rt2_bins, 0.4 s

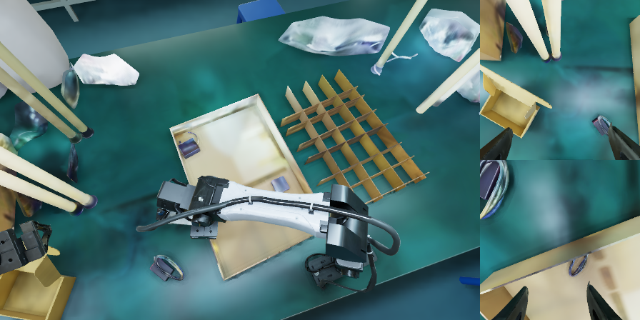R 231 29 120, 7 15 -99, 94 -35 1, 58. L 277 352 321, 49 -1 -87, 0 -100 1, 92. Camera 68 -15 819, 39 -15 -91, -36 -93 0

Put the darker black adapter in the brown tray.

0 103 184 126 137 126 227 43 128 128 128 128 128 128 0
